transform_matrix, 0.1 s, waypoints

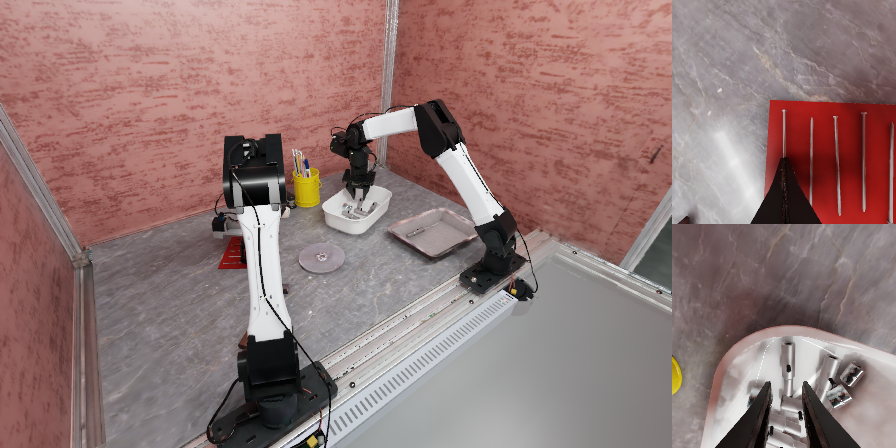R 474 -234 47, 13 -16 -98, -76 -65 1, 34. L 408 209 17, 24 46 -86, 87 -50 -3, 1. Camera -270 375 561, 69 -47 -55, -57 -82 0
right matrix: 0.638 -0.759 0.131 0.474 -0.742 -0.651 -0.160 -0.234 0.207 0.005 -0.978 0.047; gripper: 0.034
left matrix: 0.440 0.866 0.237 0.408 0.735 -0.499 0.460 0.209 0.517 -0.028 -0.856 0.017; gripper: 0.001

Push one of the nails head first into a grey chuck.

right matrix: 0.641 -0.755 0.134 0.476 -0.740 -0.655 -0.154 -0.235 0.204 0.000 -0.979 0.032; gripper: 0.033
left matrix: 0.440 0.869 0.225 0.403 0.748 -0.494 0.443 0.206 0.496 -0.026 -0.868 0.040; gripper: 0.000
